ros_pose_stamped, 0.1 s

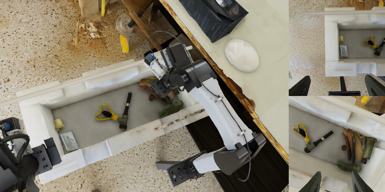R 362 -171 385, 26 11 -96, 38 -93 -1, 53. L 272 272 489, 46 -1 -89, -1 -100 0, 92. Camera 176 101 1095, 21 -27 -94, -38 -91 18
right_pose: {position: {x: 0.3616, y: -0.1708, z: 0.3851}, orientation: {x: -0.971, y: -0.190, z: -0.142, w: 0.031}}
right_gripper: {position: 0.0528}
left_pose: {position: {x: 0.2720, y: 0.2716, z: 0.4890}, orientation: {x: 0.972, y: -0.004, z: 0.234, w: 0.002}}
left_gripper: {position: 0.0922}

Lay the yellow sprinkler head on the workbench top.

right_pose: {position: {x: 0.3744, y: -0.1224, z: 0.3339}, orientation: {x: -0.957, y: -0.273, z: -0.101, w: 0.022}}
right_gripper: {position: 0.0525}
